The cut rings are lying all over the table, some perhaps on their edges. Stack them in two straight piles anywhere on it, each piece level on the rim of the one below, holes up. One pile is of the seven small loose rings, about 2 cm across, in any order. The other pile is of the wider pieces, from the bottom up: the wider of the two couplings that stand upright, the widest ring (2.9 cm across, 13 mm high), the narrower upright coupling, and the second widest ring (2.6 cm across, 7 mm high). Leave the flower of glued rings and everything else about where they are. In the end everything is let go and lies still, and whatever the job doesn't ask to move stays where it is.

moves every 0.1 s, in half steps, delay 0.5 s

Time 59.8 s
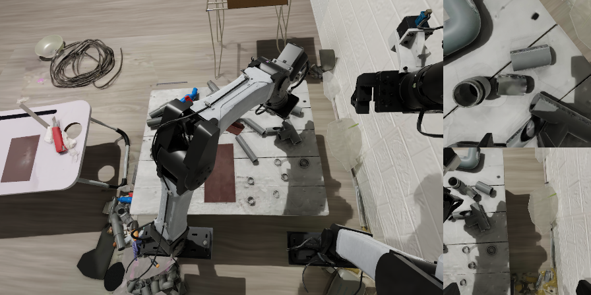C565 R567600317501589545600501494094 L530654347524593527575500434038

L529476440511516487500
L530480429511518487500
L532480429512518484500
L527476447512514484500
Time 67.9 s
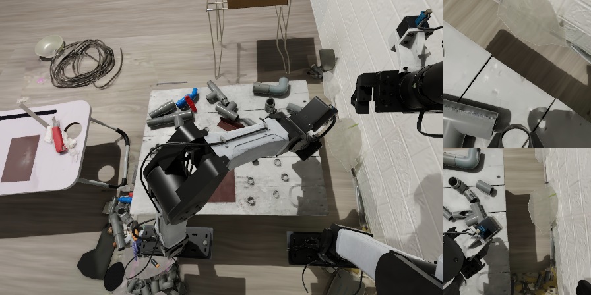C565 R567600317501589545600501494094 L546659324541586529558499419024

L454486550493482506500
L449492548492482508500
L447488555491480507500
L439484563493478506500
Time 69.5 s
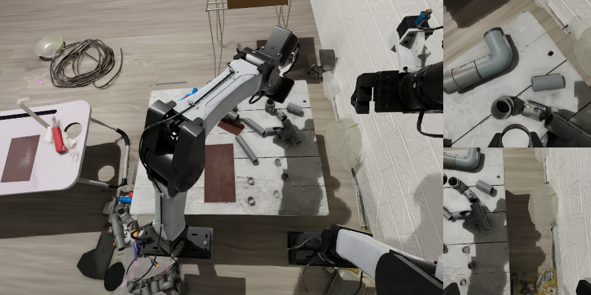C565 R567600317501589545600501494094 L527643358530586540580500440024

L487514504
L487512504
L488510503
L488510503
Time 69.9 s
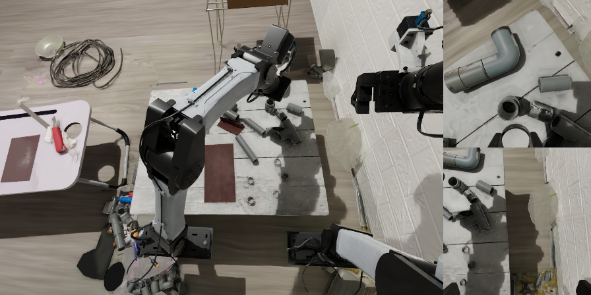C565 R567600317501589545600501494094 L525644360529587540581500442024

L488510503
L488510503
L488508503
L490508501
L494506500
L497506497
L497506497
L497506497
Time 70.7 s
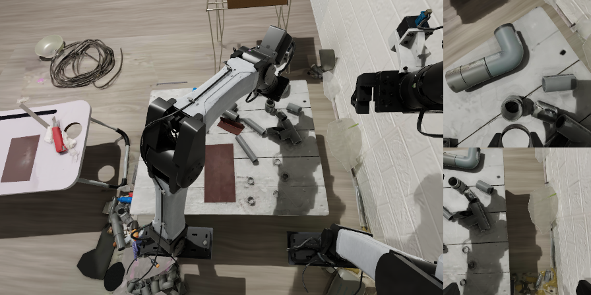C565 R567600317501589545600501494094 L524645360528587540582500442024

L497506497
L495506497
L497506497
L497506497
L497506497
L497506497
L497506497
L498508499
L497510503
L497512505
L498514507
L500512508
L502508508
L503506510
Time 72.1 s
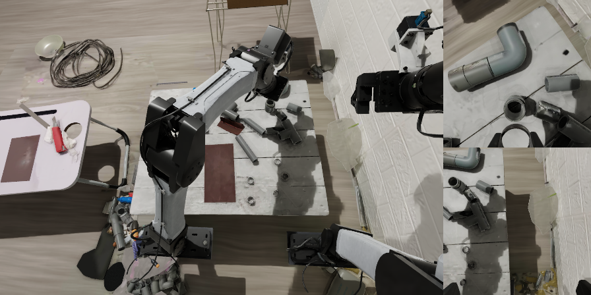C565 R567600317501589545600501494094 L523646361528587540582500443024

L503506510
L503506510
L502508508
L504506505
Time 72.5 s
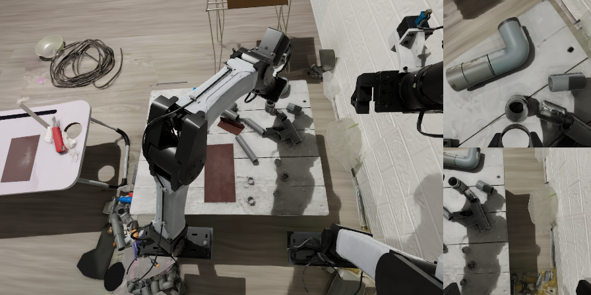C565 R567600317501589545600501494094 L522648361527588538582500443024

L503508503
L502510501
L500512500
L500512500
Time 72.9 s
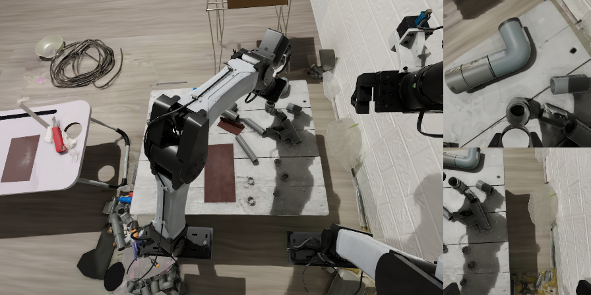C565 R567600317501589545600501494094 L523649362527588539582500443024

L501510502
L501508502
L501508502
L501508502
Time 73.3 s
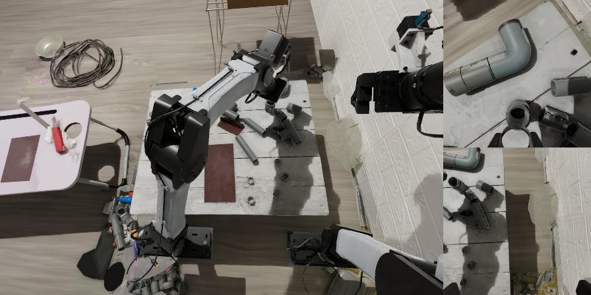C565 R567600317501589545600501494094 L523650363527588539582500443024

L500508500
L501506502
L500506500
L500504500
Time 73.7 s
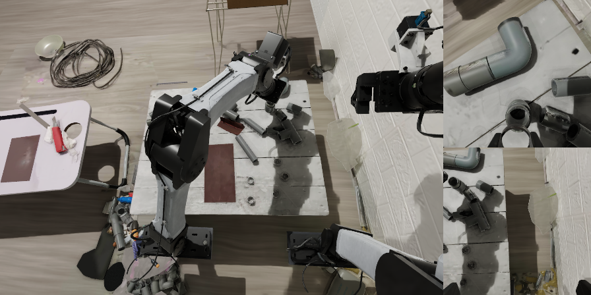C565 R567600317501589545600501494094 L523651363527588539582500443024

L500504500
hold
hold
L501488498
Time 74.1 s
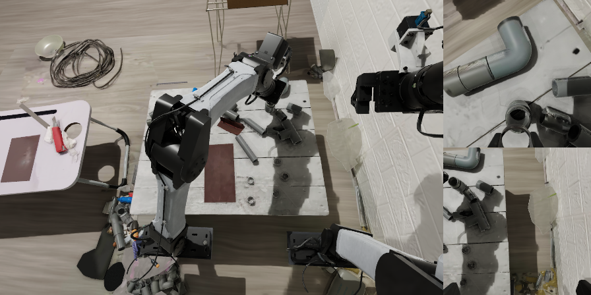C565 R567600317501589545600501494094 L523652363527588539582500443024

L500472494
L502476464499504498500
L502478435499506498500
L502476439501506498500
L509466435507508494500
L515464435510508491500
L509470437510506491500
L509476435510508491500
L507480438510506491500
L505482443510506491500
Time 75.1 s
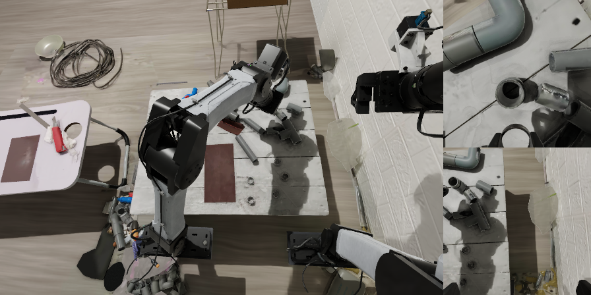C565 R567600317501589545600501494094 L520656355525591534581500442024

L506488440510506491500
L504496441509506489500
L505492457509502489500
L505500467509502489500
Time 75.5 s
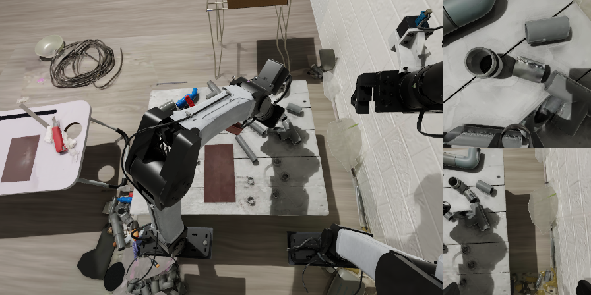C565 R567600317501589545600501494094 L520657343527590533577500437024

L511502478511502488500
L509504479509502489500
L511504487508502492500
L513496496509502489500
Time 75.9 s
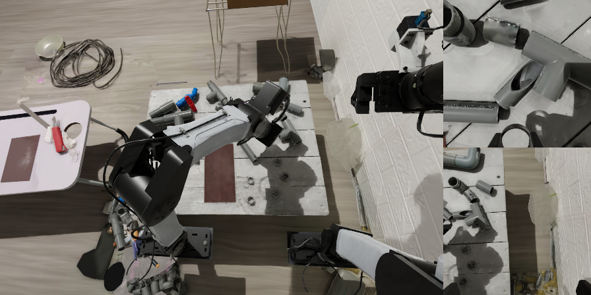C565 R567600317501589545600501494094 L519661332528591532574500433024

L515496500509502489500
L512496497508502492500
L512496499506502492500
L515496500506502492500
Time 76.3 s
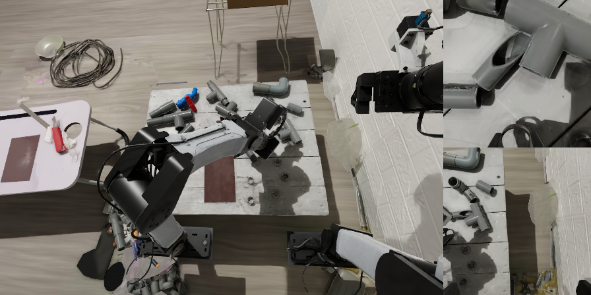C565 R567600317501589545600501494094 L517667326529591530572500431024

L512500499505502495500
L510504497503502497500
L509506495
L509510495
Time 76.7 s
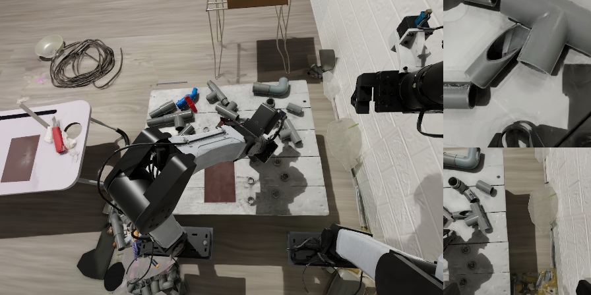C565 R567600317501589545600501494094 L517670325531589532572500431024

L507506496
L507502496
L507498496
L505500495
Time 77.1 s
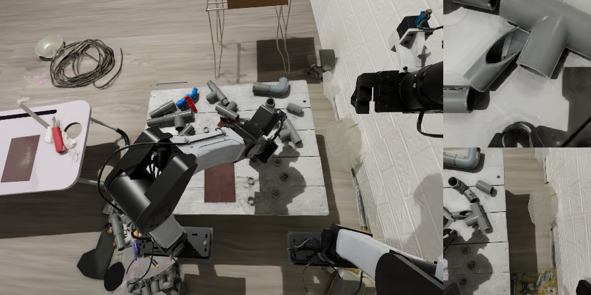C565 R567600317501589545600501494094 L517671325533588534572500431024

L505500495
L505500495
L505498495
L505498495
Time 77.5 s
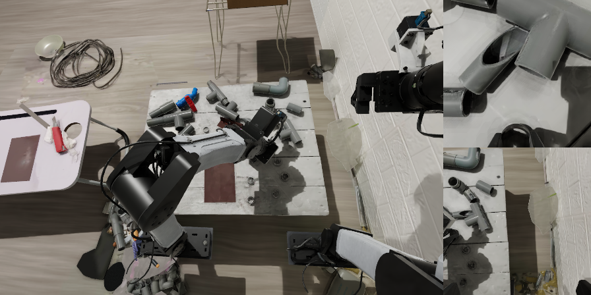C565 R567600317501589545600501494094 L518672325533588534572500430024

L505498495
L503500495
L503498495
L503498497
L503498497
L503498497
L503498497501502498514
L503498497501500498514
L503498497502500499509
L503496497
L504496499
L504496499
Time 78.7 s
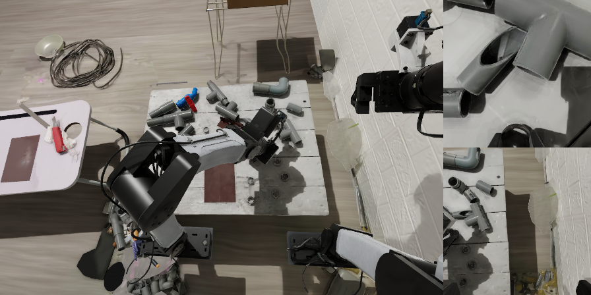C565 R567600317501589545600501494094 L518672325533588534572500430024

L502482499
L502468499
L502448499
L504428499
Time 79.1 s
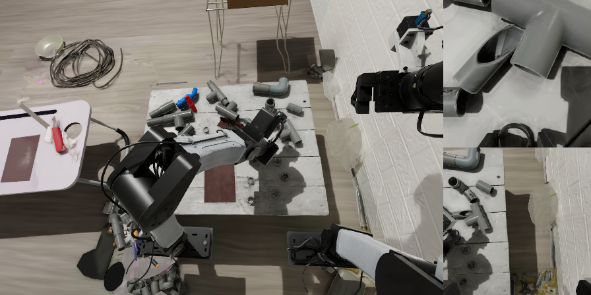C565 R567600317501589545600501494094 L518672325533588534571500430037

L507412502
L507408504
L504420501499514502500
L502434499494526508500
L503448503492540515500
L502458506490546517500
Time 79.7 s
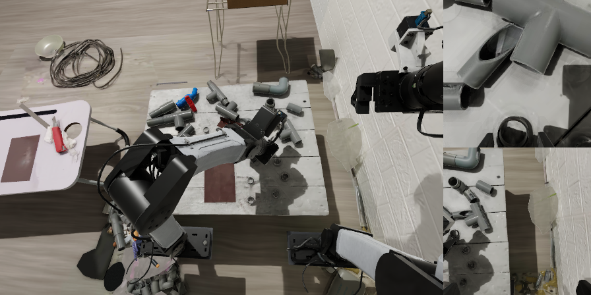C565 R567600317501589545600501494094 L518669324533589533571500430037

L502478506489552522500
L501492502488554524500
L501496502488556524500
L501492504490556524500
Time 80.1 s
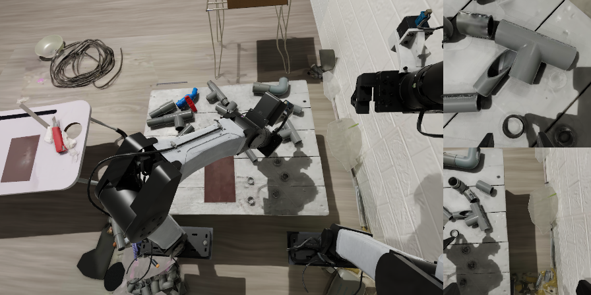C565 R567600317501589545600501494094 L520658326534588532566501425037

L502490506492556523500
L502490506493556525500
L500494506493554525500
L498496507494554524500
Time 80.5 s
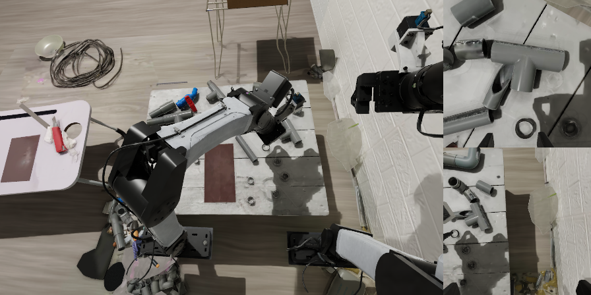C565 R567600317501589545600501494094 L522654330532592522547505412037

L493498506497554526500
L492496508499554527500
L491496513501554527500
L493498512501554527500
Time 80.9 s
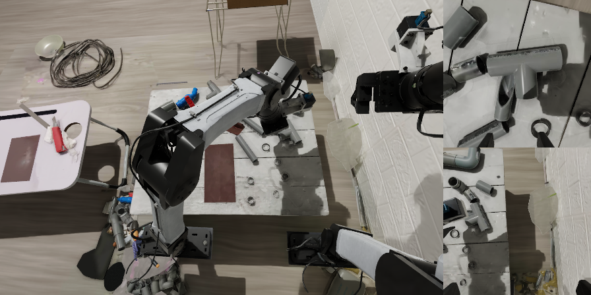C565 R567600317501589545600501494094 L525653335527595514522508403037

L491500511503554526500
L491500511504554528500
L491500511506552527500
L493500512507552525500
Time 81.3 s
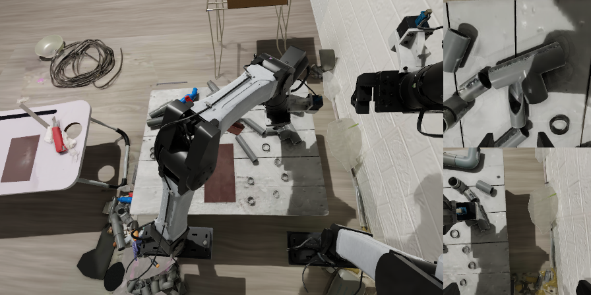C565 R567600317501589545600501494094 L528654339520598509495510401037

L494502508507550525500
L494502508508550523500
L496502509508546521500
L496502509507544519500
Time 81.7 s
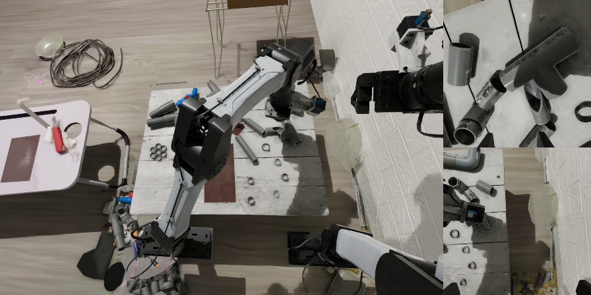C565 R567600317501589545600501494094 L529654344513599510470513406037

L497502511509540516500
L496504507508536514500
L498504507508532512500
L502506506507530510500
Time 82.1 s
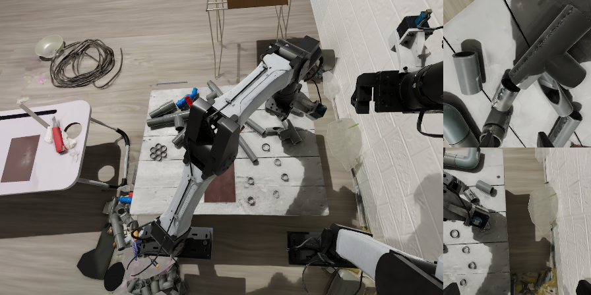C565 R567600317501589545600501494094 L530655348507599513450515415037

L501514504505524509500
L498520501502520508500
L497522497500514508500
L496520495500508506500
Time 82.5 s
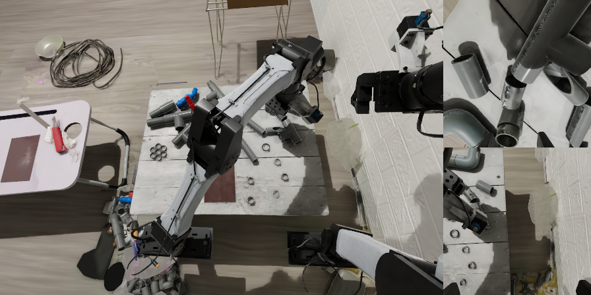C565 R567600317501589545600501494094 L531655351504598518432516429037

L496518495
L496516493
L498510492
L498504494
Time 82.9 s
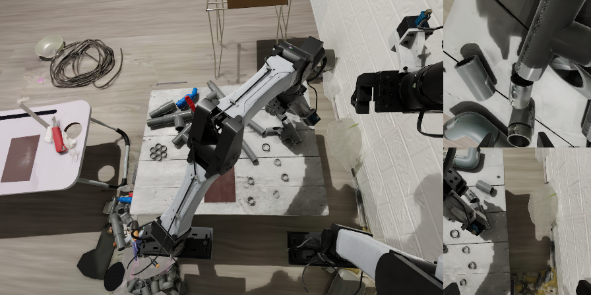C565 R567600317501589545600501494094 L531657353504598522424517438037

L498504492
L495504489
L495504489
L495502489
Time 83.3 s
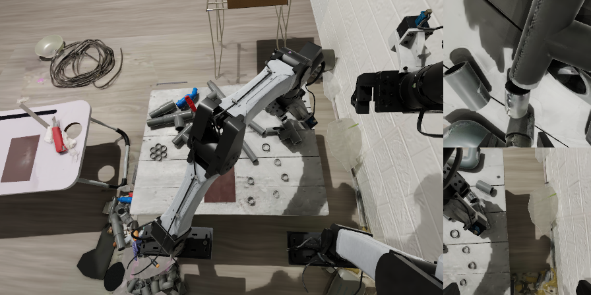C565 R567600317501589545600501494094 L531660353503597522422516440037

L495500489
L495500489
L495500489
L495500489
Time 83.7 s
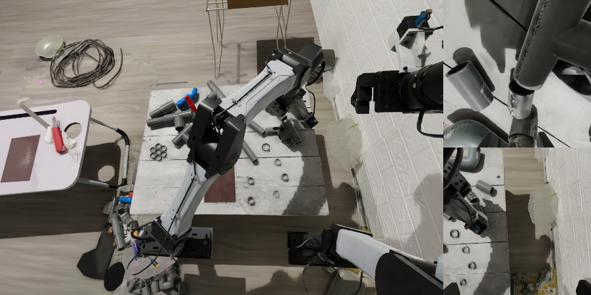C565 R567600317501589545600501494094 L531660354504597523422517440037

L495500489
L495500489
L495500489
L495500489
L493500490
L493500490
L493500491
L493498491
L493498491
L496504493
L498508492497502503500
L500514492
L500522494
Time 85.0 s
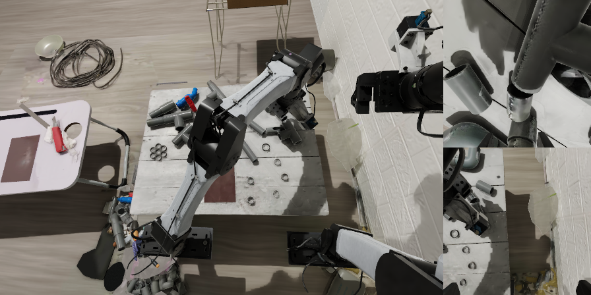C565 R567600317501589545600501494094 L532661353503597523422517440037

L502528493497504503500
L503530497
L503532497
L506532498
L506532498
L506530498498502501500
L503524497
L501524498
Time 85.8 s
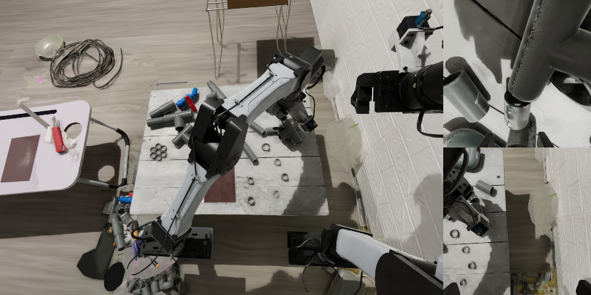C565 R567600317501589545600501494094 L532663353503597522421516441037

L502522499
L501524498
L501526498496502501500
L501524496
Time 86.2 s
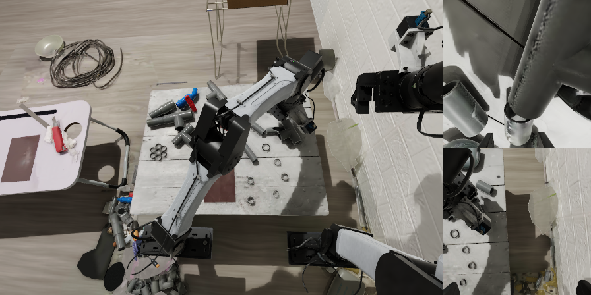C565 R567600317501589545600501494094 L533666353503597522420516442037

L501520498
L501516496
L501514496
L501512496
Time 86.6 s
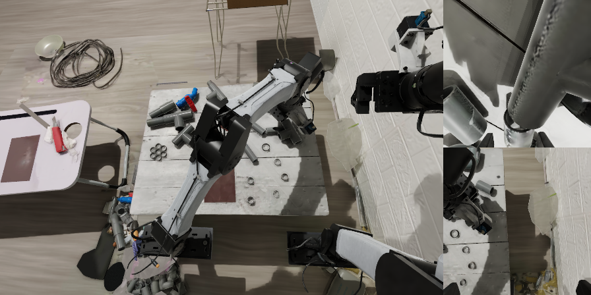C565 R567600317501589545600501494094 L533668353503597522420516442037

L500512494
L498512494
L498512494
L498512494
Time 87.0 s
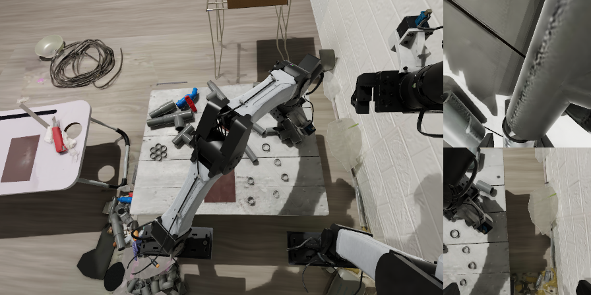C565 R567600317501589545600501494094 L533669354503597522420516442037

L500510494
L500510494
L500510494
L498510494
L498510494
L500510494
L500510494
L500510494
L500510492
L500510492
L500510492
L501506496
L501504498
L501504498
L501502498
L501504498
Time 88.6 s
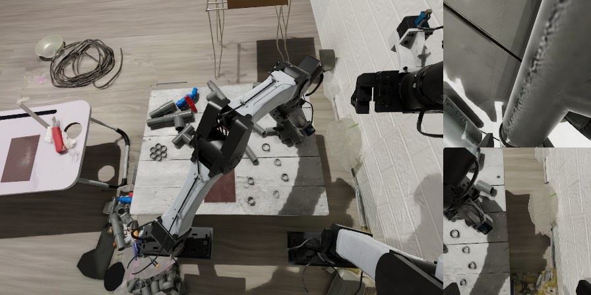C565 R567600317501589545600501494094 L533671353503598522420515442037

L501502496
L501502496
L501504496
L501502498
L501502498
hold
L501502498
L501502498
L501502498
hold
L501502498498502499495
L501502498498502499495
L501502498498500499494
L501502498498500499494
L501502498498500499494
L501502498498500499494
L501502498498500499494
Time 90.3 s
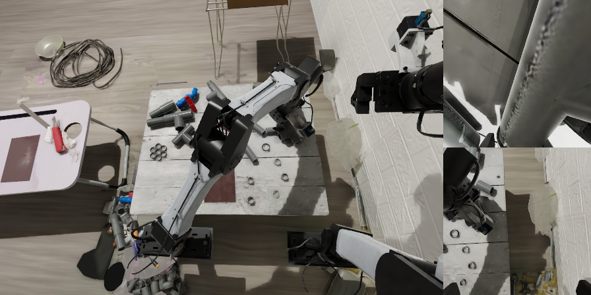C565 R567600317501589545600501494094 L533671353503598522420515443034

L501502498498500499494
L501502498498500499495
L501502498498500499495
L499492498499500498507
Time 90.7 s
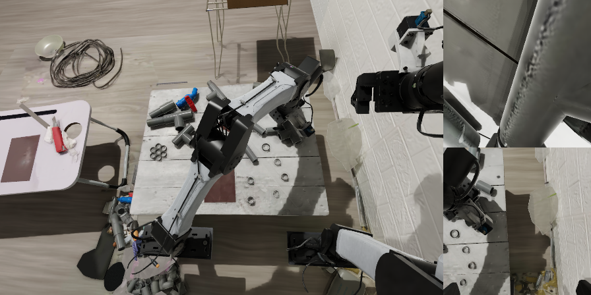C565 R567600317501589545600501494094 L533671353503598522419515443027

L497482497
L495464495
L492446494
L490422493501496496500
L488402493506492492500
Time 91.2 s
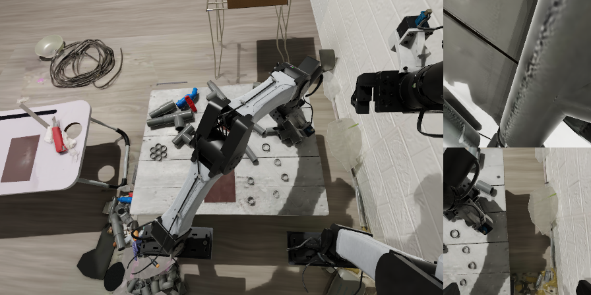C565 R567600317501589545600501494094 L533671353503598522419515443025

L484390496512480484500
L483382499518470474500
L482392501520462469500
L484410509521458465500
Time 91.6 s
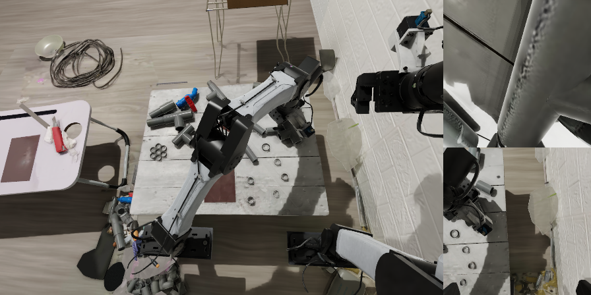C565 R567600317501589545600501494094 L533671352502598520419514443025

L488426516522454461500
L490434517523452458500
L493432521525452456500
L499426525526450451500
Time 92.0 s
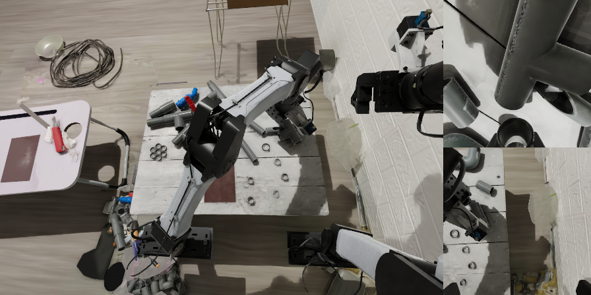C565 R567600317501589545600501494094 L530662349505598521424517438025

L500424529525450449500
L500426529525450447500
L499430527524452445500
L499432525524454445500
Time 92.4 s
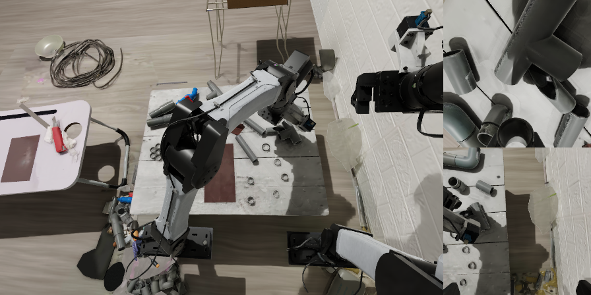C565 R567600317501589545600501494094 L526657347512596527440529426025

L499432527524454443500
L500428531523454442500
L500428531522454440500
L500428531522456440500
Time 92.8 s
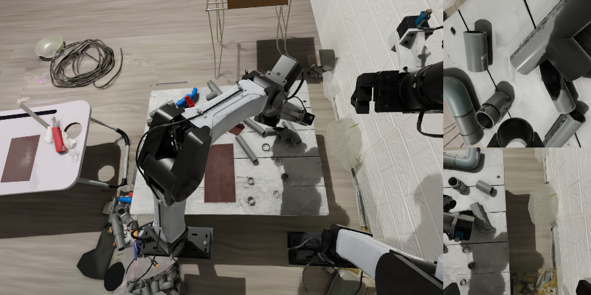C565 R567600317501589545600501494094 L524655346521591536463541417025

L502428531522458438500
L500426531524458437500
L500426531522460438500
L500424531522462438500
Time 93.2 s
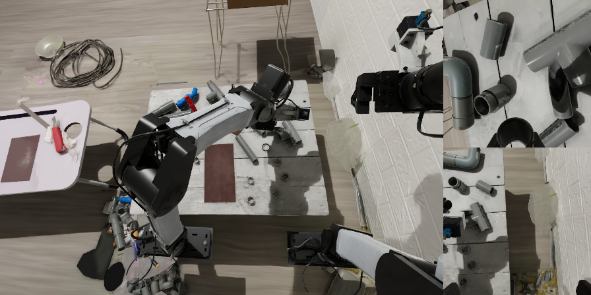C565 R567600317501589545600501494094 L521654345529585544488549414025

L500422531521464436500
L498424530521466436500
L497424528521468436500
L497422528522468438500
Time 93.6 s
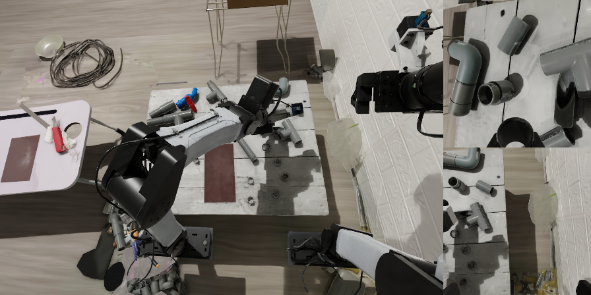C565 R567600317501589545600501494094 L519654345537577553515551415025

L500420529522470438500
L498418530522472438500
L496418528522474438500
L495422526522476440500
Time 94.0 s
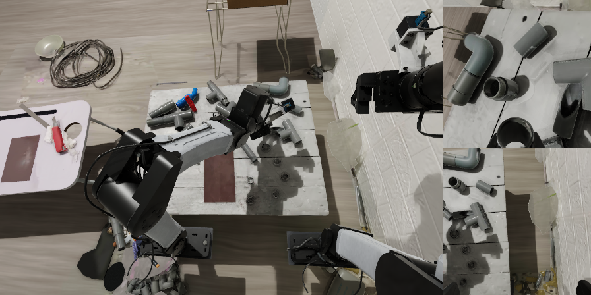C565 R567600317501589545600501494094 L518654345543567560538547420025

L496424524521478440500
L496428524521478442500
L494436523518480445500
L491446521517482450500
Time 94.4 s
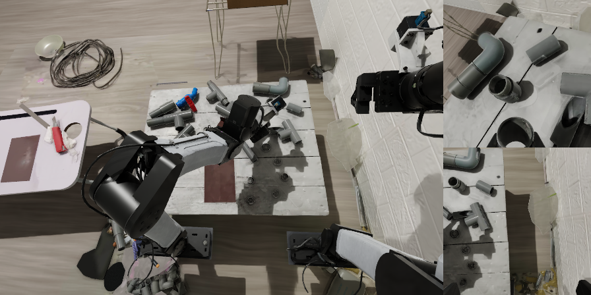C565 R567600317501589545600501494094 L517655345548557566557537427025

L491450519514484454500
L493448519515486456500
L493448519516486460500
L492450517516488462500
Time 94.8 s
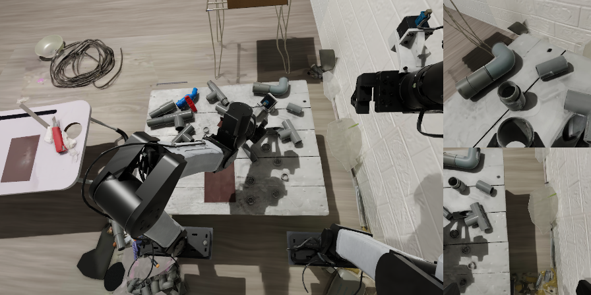C565 R567600317501589545600501494094 L516652346553545572570526433025

L492456515515488467500
L489456513514490469500
L489456513515490471500
L489456513515490473500
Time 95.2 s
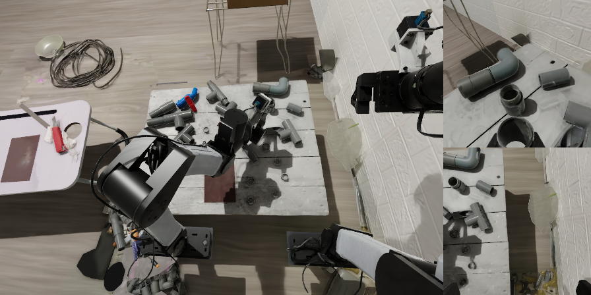C565 R567600317501589545600501494094 L515653346555536575577514437025

L491460513514492477500
L491460513513492480500
L491460511514492482500
L491462511514492484500
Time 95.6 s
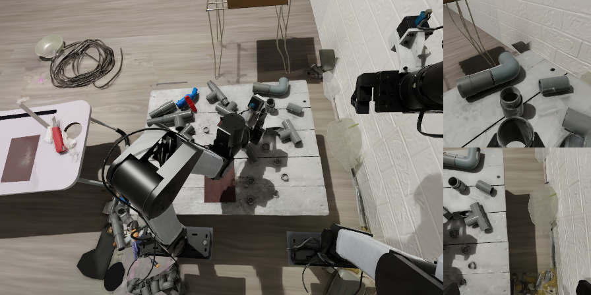C565 R567600317501589545600501494094 L515654347556531577579507440025

L491464511513494486500
L491462511511494488500
L491460511511494488500
L491460511511494488500
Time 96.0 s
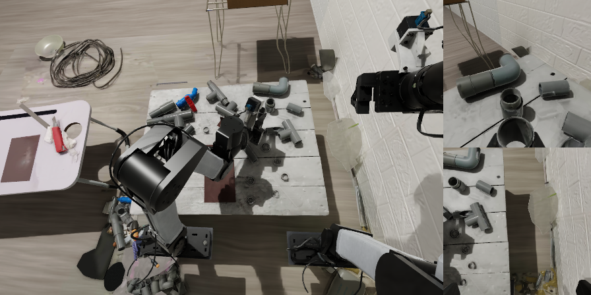C565 R567600317501589545600501494094 L515654347557527578580503441025

L491460511511494488500
L491460511511492488500
L491460511511492488500
L491460511511492488500
